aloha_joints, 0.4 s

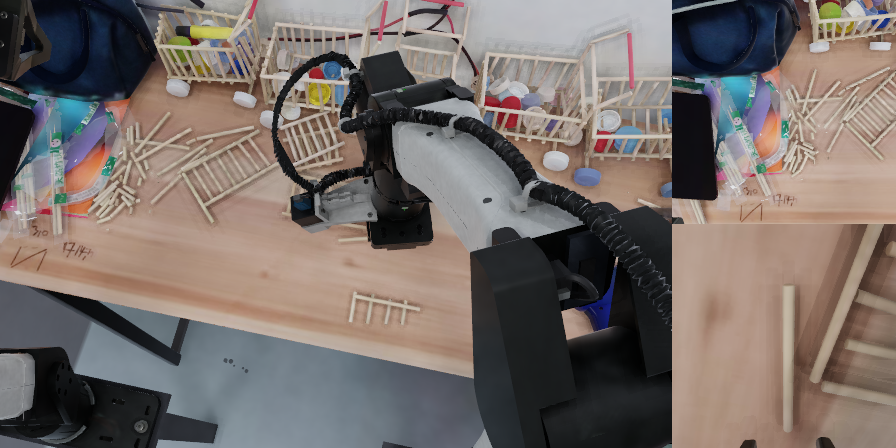R joints 27 103 67 -55 0 -79, 278 -88 36, 0 0 -100, 96 28 0, 25. L joints 13 77 97 -84 5 12, 274 279 293, 44 1 -90, 0 -100 -1, 94. Camera 20 -75 683, 36 7 -93, 20 -98 0
[0.228, 1.352, 1.701, -1.469, 0.093, 0.210, 1.00, 0.471, 1.798, 1.175, -0.954, 0.002, -1.382, 0.27]

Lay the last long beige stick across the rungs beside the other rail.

[0.228, 1.352, 1.701, -1.469, 0.093, 0.210, 1.00, 0.462, 1.812, 1.149, -0.911, 0.006, -1.391, 0.28]
